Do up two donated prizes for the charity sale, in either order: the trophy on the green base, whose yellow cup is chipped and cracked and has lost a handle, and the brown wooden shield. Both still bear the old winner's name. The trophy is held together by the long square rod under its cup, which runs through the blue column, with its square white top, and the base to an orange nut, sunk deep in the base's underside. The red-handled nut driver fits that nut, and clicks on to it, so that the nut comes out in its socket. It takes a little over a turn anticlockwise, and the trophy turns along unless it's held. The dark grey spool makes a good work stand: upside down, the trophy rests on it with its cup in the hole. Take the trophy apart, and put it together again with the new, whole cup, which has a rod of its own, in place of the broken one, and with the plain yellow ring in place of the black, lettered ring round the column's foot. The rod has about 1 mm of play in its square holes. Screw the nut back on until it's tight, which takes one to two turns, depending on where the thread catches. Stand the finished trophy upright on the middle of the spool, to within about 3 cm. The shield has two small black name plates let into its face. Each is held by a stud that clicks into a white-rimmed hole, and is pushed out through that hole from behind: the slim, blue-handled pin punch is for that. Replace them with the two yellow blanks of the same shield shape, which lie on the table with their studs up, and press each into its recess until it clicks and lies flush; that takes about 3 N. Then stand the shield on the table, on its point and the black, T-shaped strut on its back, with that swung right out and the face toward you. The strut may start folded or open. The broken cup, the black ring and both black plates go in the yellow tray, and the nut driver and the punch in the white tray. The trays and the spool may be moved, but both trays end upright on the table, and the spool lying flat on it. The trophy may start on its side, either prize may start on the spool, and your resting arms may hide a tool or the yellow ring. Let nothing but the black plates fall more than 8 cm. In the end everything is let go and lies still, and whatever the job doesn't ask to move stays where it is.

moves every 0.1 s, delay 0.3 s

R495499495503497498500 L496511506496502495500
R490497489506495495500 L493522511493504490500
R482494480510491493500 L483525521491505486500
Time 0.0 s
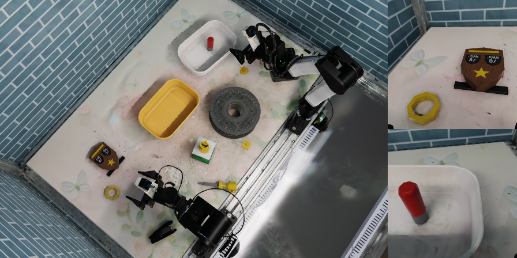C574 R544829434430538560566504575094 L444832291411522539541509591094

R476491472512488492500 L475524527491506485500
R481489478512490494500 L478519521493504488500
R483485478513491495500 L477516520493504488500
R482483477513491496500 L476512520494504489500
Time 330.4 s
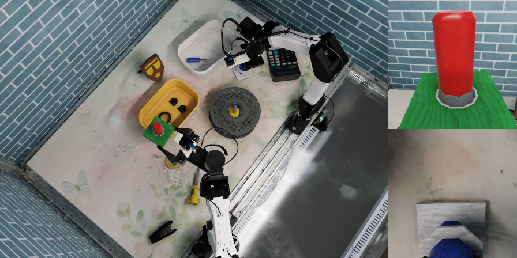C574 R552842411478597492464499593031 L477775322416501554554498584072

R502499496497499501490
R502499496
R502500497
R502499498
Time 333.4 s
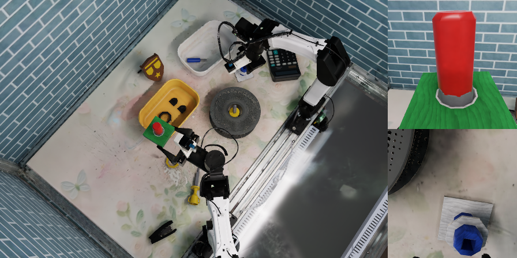C574 R550829401488599492443500582046 L477775322416501554554498584072

R495483476513478492500
R496483476514478493500
R495481477514478494500
R495482477514479495500
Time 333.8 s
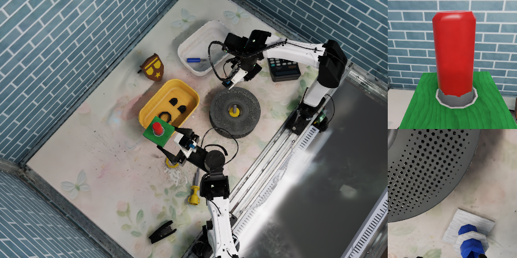C574 R547825391497600500424497565041 L477775322416501554554498584072

R496481477514479496500
R497482477514479496500
R497483477514478497500
R497483478514478497500
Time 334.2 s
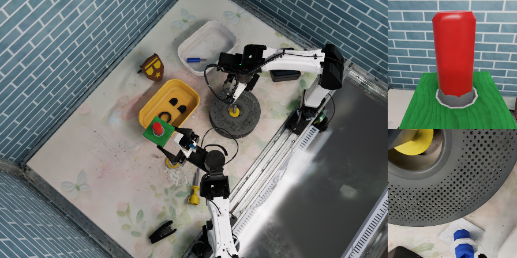C574 R545821381499599511411495544041 L477775322416501554554498584072

R498483478514479498500
R499483478514479498500
R499484478515479498500
R500485480515478499500
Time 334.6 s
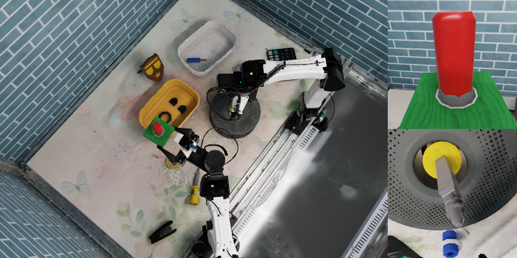C574 R544818371498598520403493523041 L477775322416501554554498584072

R500486481516478499500
R501488484516479499500
R500489486516481499500
R499490493513486500500
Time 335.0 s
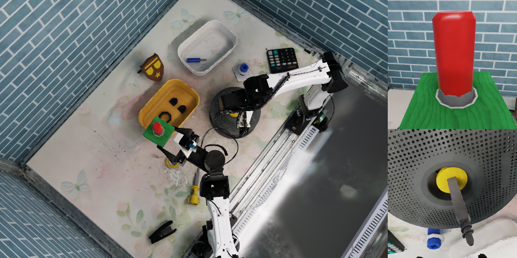C574 R544814361492595531400493496041 L477775322416501554554498584072

R498493496512488500500
R497495498512488500500
R497496498511490499500
R498500500510491498500
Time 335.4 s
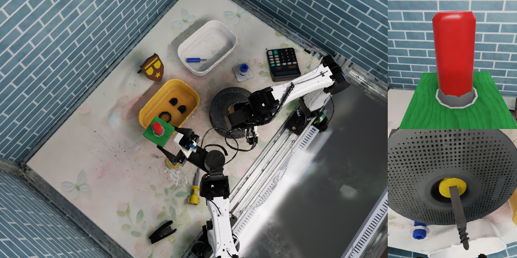C574 R545812355486592538403494478041 L477775322416501554554498584072

R498504503510492498500
R498506503510493498500
R498509505509495497500
R496509506507496498500
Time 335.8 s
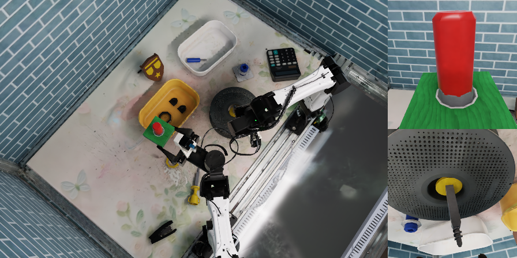C574 R545812353482590541405496469041 L477775322416501554554498584072

R495508506506498499500
R496506505506498499500
R496503504505499500500
R496502505505499499500
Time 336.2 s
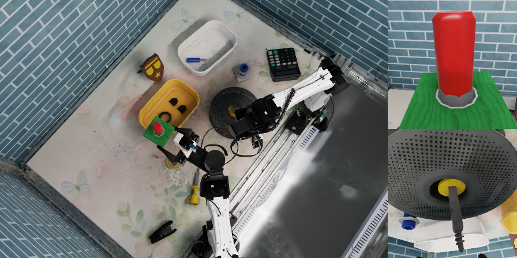C574 R546814354483589543406499465041 L477775322416501554554498584072

R496503505505499499500
R496503505505499499500
R497502504505499499500
R498500503503499500500
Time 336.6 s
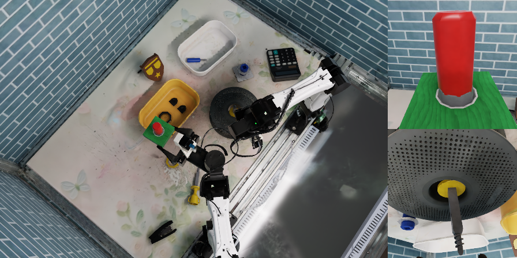C574 R545814354482588544406499465041 L477775322416501554554498584072

R499499502
hold
hold
hold
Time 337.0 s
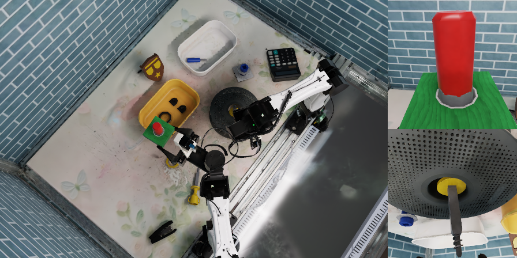C574 R544815355483587547407501464041 L477775322416501554554498584072

hold
R497507502
R493515504
R492520506
R491521508
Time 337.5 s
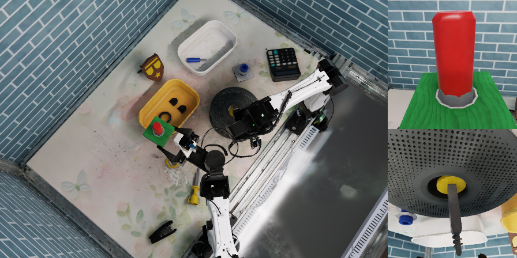C574 R544815355482586547407501464041 L477775322416501554554498584072

R491519507
R491518507
R492518507
R492517507
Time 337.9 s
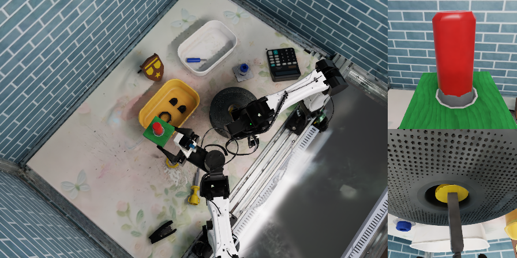C574 R543820357483586548407502464041 L477775322416501554554498584072

R493512504
R493510503500500501500
R495509503
R497510504
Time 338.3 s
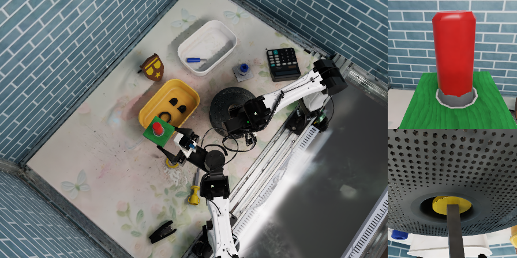C574 R542826360483586547407502464041 L477775322416501554554498584072

R498510505
R497509505
R497509505
R497507503
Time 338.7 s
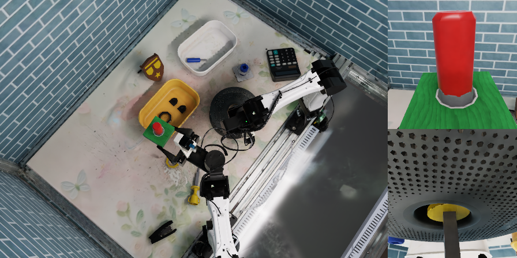C574 R541828361483586547407502464041 L477775322416501554554498584072

R497505501
R497503500
R498503501
R499502501
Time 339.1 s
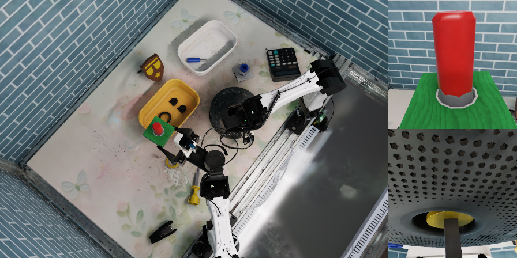C574 R541830363483586547407501464041 L477775322416501554554498584072

R500502501500500499472
R500502501500500499472
R500502500500500499485
hold
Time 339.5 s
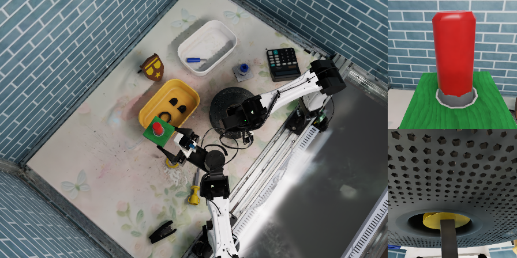C574 R540830363483586547407501464028 L477775322416501554554498584072

hold
hold
R500500499499500500487
R500500499499500500487
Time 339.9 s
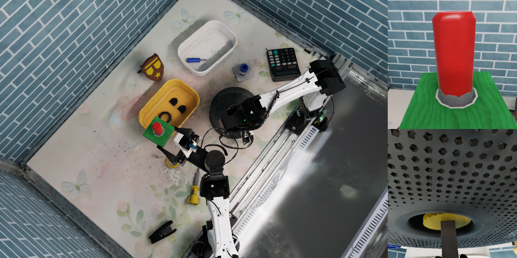C574 R540831363483586548407502464014 L477775322416501554554498584072

R499500498499500500490
R499500498499500500490
R499500498499500500490
R499500498
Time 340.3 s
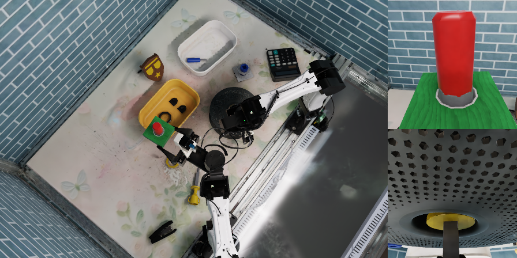C574 R541831363484586548407503464011 L477775322416501554554498584072

R499500498
R499500498
R499500498
R499500498
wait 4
R505490502501500498490
R511479505503500495490
R511466505503500495490
R511456507504500496490
R509455508504500498490
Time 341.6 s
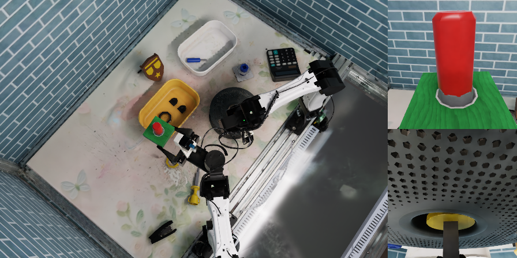C574 R541830363485587547407504464011 L477775322416501554554498584072

R509458508504500499490
R508465508503500500490
R506471507503501501490
R508477508503501500490
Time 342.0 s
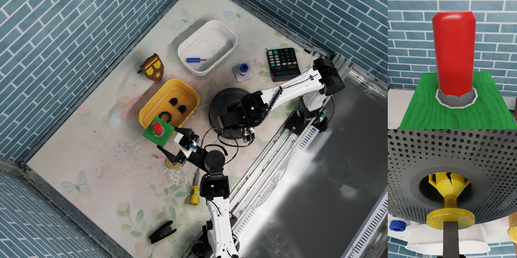C574 R540819362486587547407504464011 L477775322416501554554498584072

R509481507503500500490
R508480506501501501490
R506476504499502502490
R500474500493506504490
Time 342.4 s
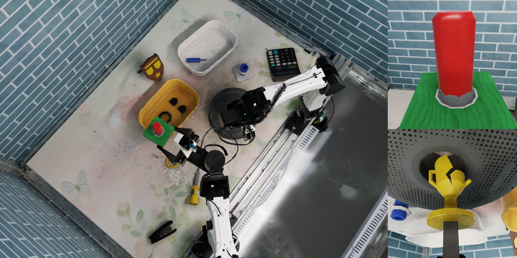C574 R539813362485587546407503464011 L477775322416501554554498584072

R495476497488510506490
R491483496484513506490
R488491494482515504490
R485497493480515503490
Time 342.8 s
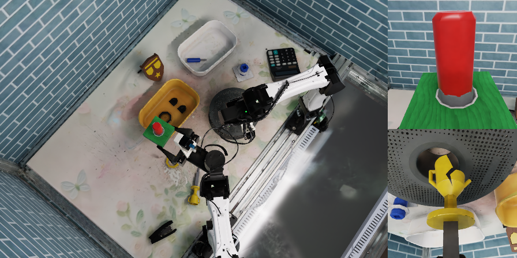C574 R538809360483590541406498466011 L477775322416501554554498584072

R483499493479516503490
R481499492479515504490
R477498491479515506490
R473498491478515506490
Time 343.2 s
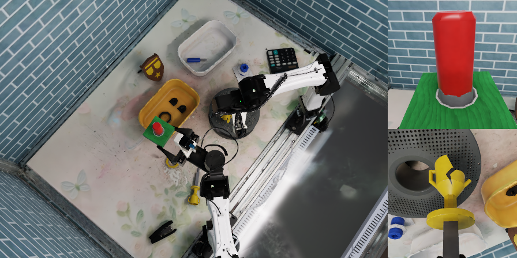C574 R532807358484596522402488483011 L477775322416501554554498584072

R471498492478516507490
R469497494477516507490
R468497494477515507490
R466496495477514507490
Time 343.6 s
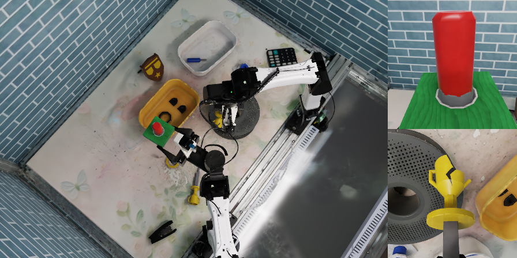C574 R524808356484599504401484502011 L477775322416501554554498584072

R464495495476514508490
R463495497476514508490
R462494498476514509490
R460494500475513509490
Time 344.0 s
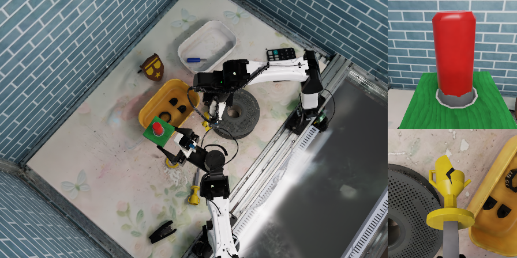C574 R515810356480597485404483520011 L477775322416501554554498584072

R459494501475513509490
R458494503474512510490
R458494505474512511490
R458496507475511511490
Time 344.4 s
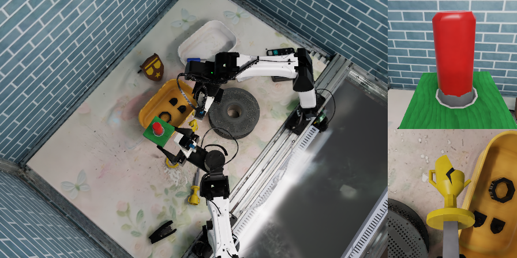C574 R506812357473592470408485536011 L477775322416501554554498584072

R458499509475510511490
R462509510476509510490
R466516510478508509490
R476512505483505508490
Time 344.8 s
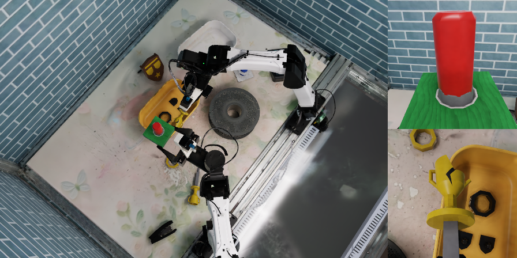C574 R493815361462579453415491552011 L477775322416501554554498584072

R482516500487503507490
R486521497490502506490
R490519497492502505490
R494523494494501503490
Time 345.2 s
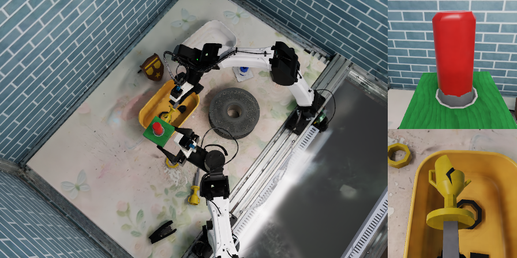C574 R486824366455569444420497561011 L477775322416501554554498584072

R496520492496501502490
R497511493497500503490
R497510494497500503490
R497510494497500503490
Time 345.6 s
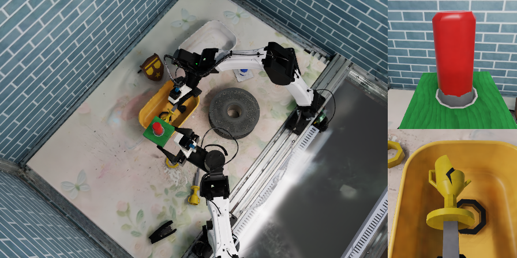C574 R485833365454566441422501562011 L477775322416501554554498584072

R498510494497499502490
R499510494498499502490
R499508494498499502490
R500506494498499502490
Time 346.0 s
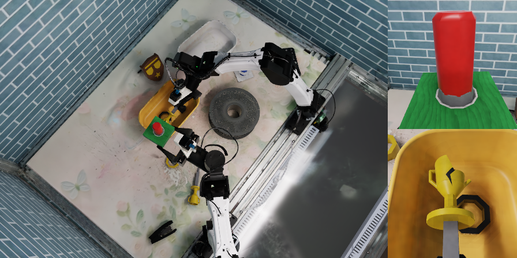C574 R485837365453566441422501563011 L477775322416501554554498584072

R499505495498499502490
R499504494
R500505494
R500506494
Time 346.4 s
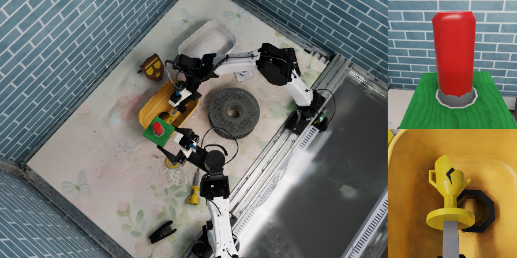C574 R485841365453566441422501563011 L477775322416501554554498584072

R500504494
R500502494
R500499495
R500497494
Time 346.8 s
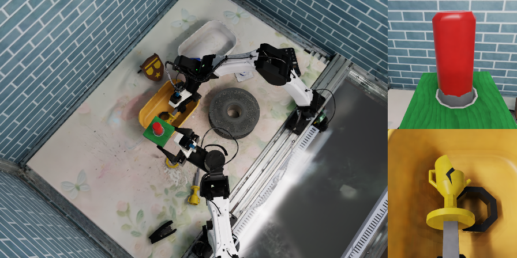C574 R485844365453566441422501563011 L477775322416501554554498584072

R500497494
R500497494
R500497495
R500497496
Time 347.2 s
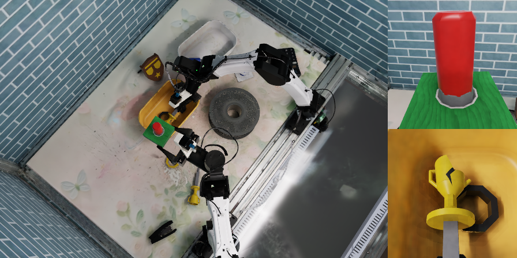C574 R484844364453565441422501562011 L477775322416501554554498584072

R500497498
R500497499
R500497500
R500497500
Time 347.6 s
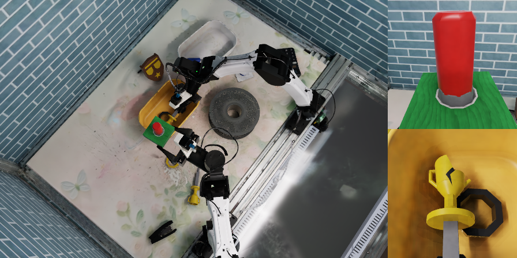C574 R485844363453564439421501562011 L477775322416501554554498584072

R500497500
R500497500
R500497500
R500498501
R500498501
R500498501
R500498501
R500498500
R500498500
R500498501
R500498501
R500498500
R500498500
R500498500
R500498501500500500514
R500498500500500500514
R500498500500500500512
R499498501
R499498501
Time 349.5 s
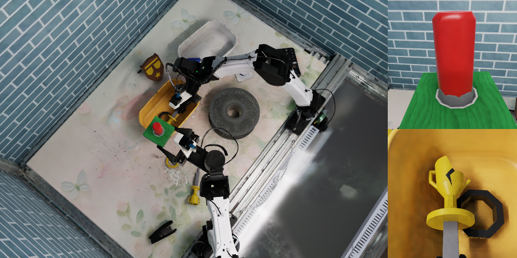C574 R485844363453564439421502562018 L477775322416501554554498584072

hold
hold
R499498501
R502491499500500499500
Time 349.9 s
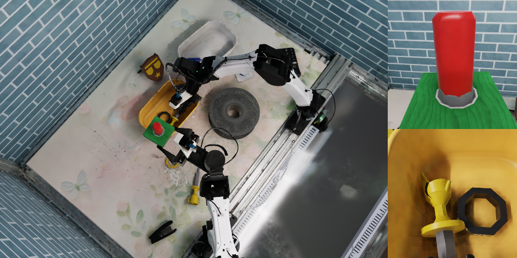C574 R485844363454564439421502562024 L477775322416501554554498584072

R505485498499500497500
R504471498499500497516
R502460498499500499516
R501455484497495503508
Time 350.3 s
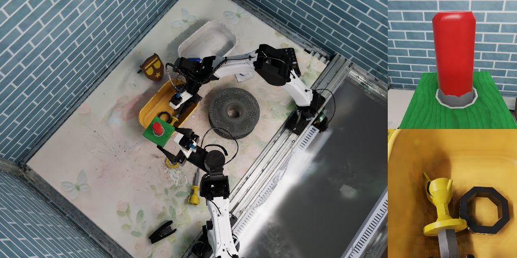C574 R486843363455565439421504562024 L477775322416501554554498584072

R503456469495491505500
R506470456494488505500
R509482450493486505500
R509490452493486505500
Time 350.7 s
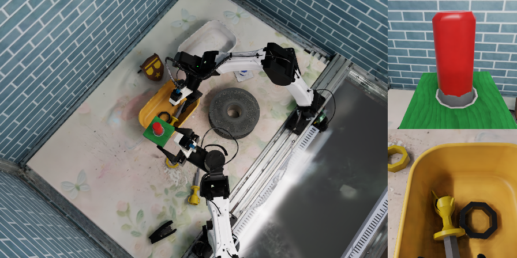C574 R485829360454562437420502560039 L477775322416501554554498584072

R512498455493486505500
R514504457494486505500
R515506458494487505500
R517508459494487504500
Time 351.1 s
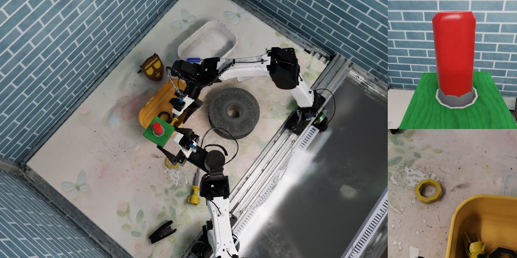C574 R488823344461555426412501547039 L477775322416501554554498584072

R518511460494487504500
R519513461495487504500
R521518463495488503500
R522522465495488503500
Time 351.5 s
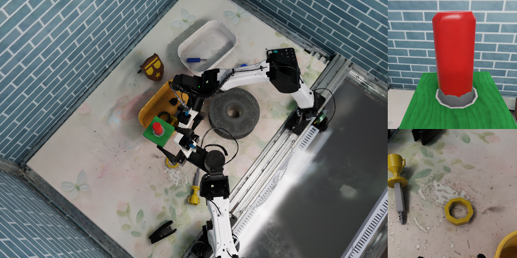C574 R494825331471550418406502535039 L477775322416501554554498584072

R520522470495490502500
R516523476495492503500
R512524482496493503500
R510526486497495502500
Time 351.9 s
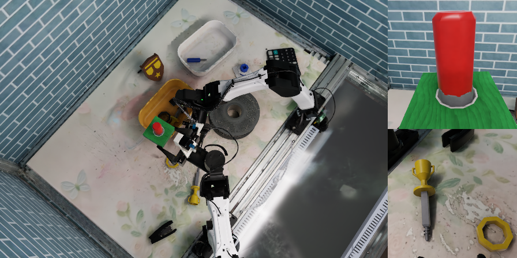C574 R500829321480546414403503524039 L477775322416501554554498584072

R507524489498496501500
R507528492498497499500
R506530494499497498500
R507532495499498497500
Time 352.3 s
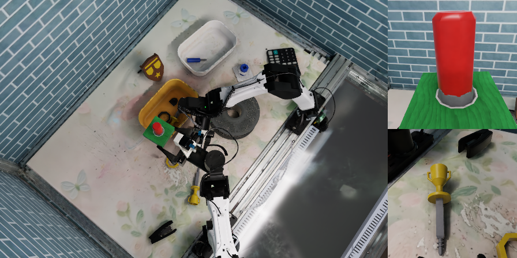C574 R504832315483542411402500518039 L477775322416501554554498584072

R507534496499498496500
R508534496500498496500
R507533496500498496500
R507533497500499496500
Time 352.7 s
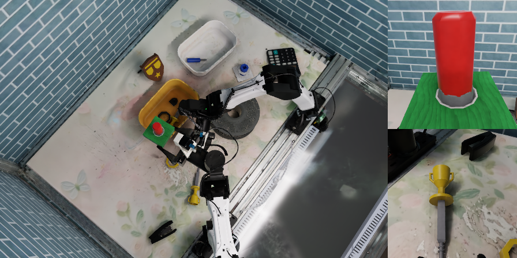C574 R505834314484541410401497516039 L477775322416501554554498584072

R507531497500499496500
R507528498500499495500
R506525498500499495500
R506524498500499495500
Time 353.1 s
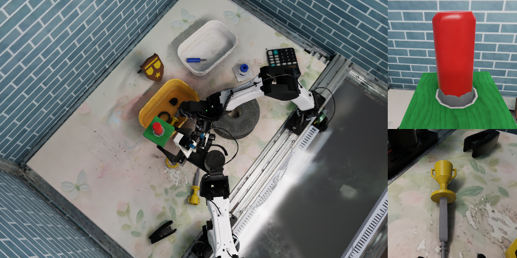C574 R506836314484540410401497516039 L477775322416501554554498584072

R506524498500499495500
R506524498500499495500
R506522499500499495500
R504514499500500497500
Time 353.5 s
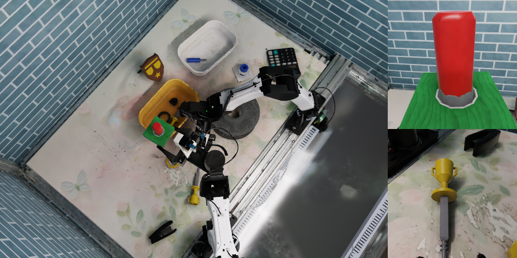C574 R506837313485540410401497515039 L477775322416501554554498584072

R501504500
hold
R499497500
R499498500
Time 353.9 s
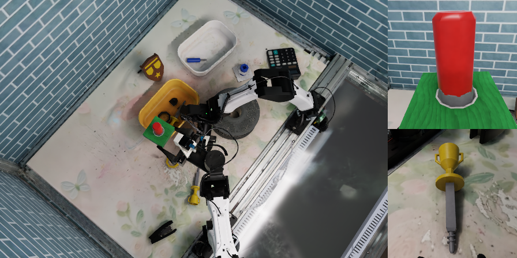C574 R507843313487541410401502515039 L477775322416501554554498584072

hold
hold
hold
hold
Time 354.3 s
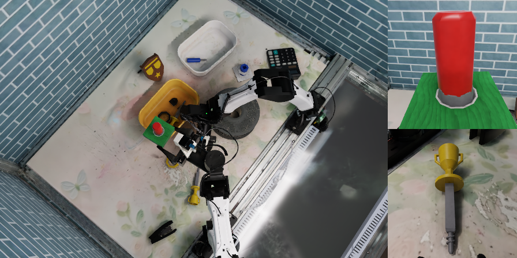C574 R507843313487541410401501515039 L477775322416501554554498584072

R498501491
R495503482
R494507475
R493512473
R491515477
R488515482502503500500
R487511488502504501500
